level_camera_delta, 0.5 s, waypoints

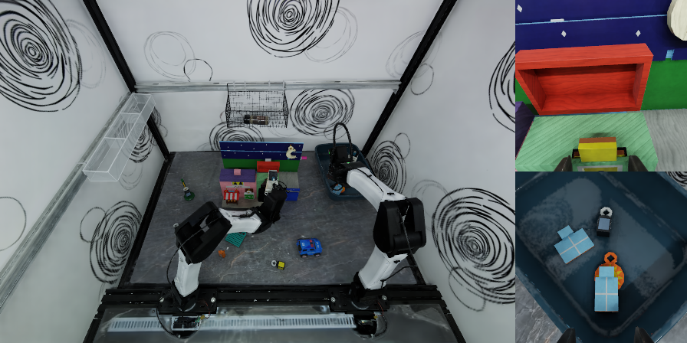R 374 733 576, 40 76 51, 79 0 -62, 40. L 54 727 543, 3 21 98, 100 5 -4, 37. Camera 890, 0 77 64, 100 0 0

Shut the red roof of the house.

R500500500500500500501 L498483464502499497501
